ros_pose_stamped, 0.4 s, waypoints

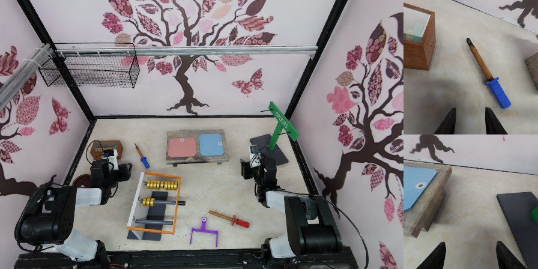R 383 -276 97, 89 15 -42, 18 -98 2, 61. L 388 285 54, 82 -19 -54, -1 -95 33, 35. Camera -124 -51 889, 64 -2 -77, -2 -100 0
right_pose: {position: {x: 0.3829, y: -0.2758, z: 0.0974}, orientation: {x: -0.839, y: -0.080, z: -0.537, w: 0.040}}
right_gripper: {position: 0.0610}
left_pose: {position: {x: 0.3877, y: 0.2848, z: 0.0544}, orientation: {x: 0.873, y: 0.072, z: 0.458, w: 0.149}}
left_gripper: {position: 0.0346}

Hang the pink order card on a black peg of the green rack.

right_pose: {position: {x: 0.3975, y: -0.2302, z: 0.1240}, orientation: {x: -0.831, y: -0.303, z: -0.454, w: 0.109}}
right_gripper: {position: 0.0597}
left_pose: {position: {x: 0.4073, y: 0.2436, z: 0.0792}, orientation: {x: 0.843, y: 0.119, z: 0.388, w: 0.353}}
left_gripper: {position: 0.0341}
